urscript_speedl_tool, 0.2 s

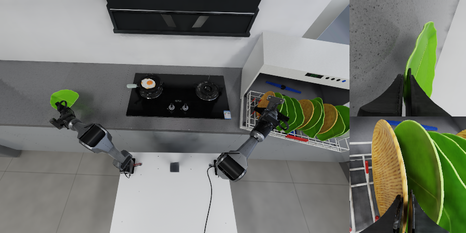R 531 668 410, 59 55 60, 79 -24 -56, 5. L -661 772 466, -61 51 61, -34 -86 38, 4. Camera 865, 1 88 48, 100 -1 0

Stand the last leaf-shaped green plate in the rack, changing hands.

speedl(in_tool([0.000, 0.000, 0.000, 0.00, 0.00, 0.00]), a=5) # right
rq_move(255) # right
speedl(in_tool([0.001, 0.008, -0.005, 0.00, 0.00, 0.00]), a=5) # left
rq_move(255) # left
